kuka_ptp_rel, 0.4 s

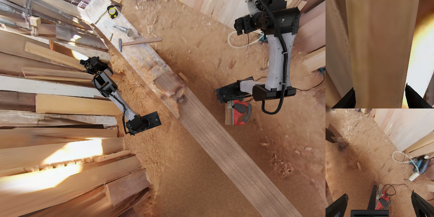R joints -13 77 98 -85 -5 -12, 270 -355 313, 47 -1 -88, 1 -100 2, 92. L joints 19 172 109 43 -41 -11, 564 623 -97, 45 86 -25, 88 -48 -4, 68. Camera 3 5 1088, 5 14 -99, -34 -93 -15

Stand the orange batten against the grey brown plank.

L: PTP_REL {A1 0.29, A2 2.43, A3 3.10, A4 -1.14, A5 0.25, A6 -0.37}
L: GRIP(27.5)
